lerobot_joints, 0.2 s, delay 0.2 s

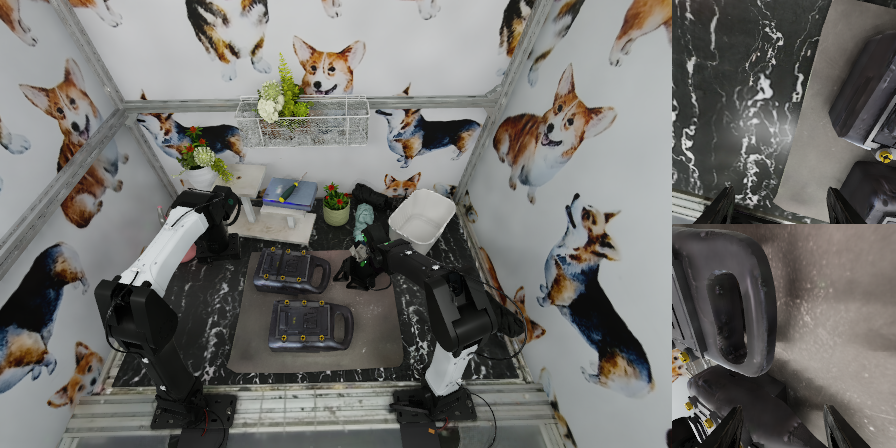R joints 19 101 65 -35 -37 32, 319 -82 79, 5 66 -75, -8 -75 -66, 52. L joints -12 105 103 -87 -8 -23, 335 254 184, 6 14 -99, 18 -98 -12, 59. Camera -127 -58 880, 65 -1 -76, -2 -100 -1
{"right_j1.pos": 19.3, "right_j2.pos": 100.8, "right_j3.pos": 65.4, "right_j4.pos": -34.6, "right_j5.pos": -36.9, "right_j6.pos": 32.0, "right_grip.pos": 56, "left_j1.pos": -12.2, "left_j2.pos": 104.6, "left_j3.pos": 103.2, "left_j4.pos": -87.1, "left_j5.pos": -8.0, "left_j6.pos": -22.8, "left_grip.pos": 65}

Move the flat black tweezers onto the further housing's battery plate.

{"right_j1.pos": 19.3, "right_j2.pos": 100.8, "right_j3.pos": 65.4, "right_j4.pos": -34.6, "right_j5.pos": -36.9, "right_j6.pos": 32.0, "right_grip.pos": 57, "left_j1.pos": -9.4, "left_j2.pos": 102.1, "left_j3.pos": 101.5, "left_j4.pos": -86.6, "left_j5.pos": -8.4, "left_j6.pos": -23.4, "left_grip.pos": 66}
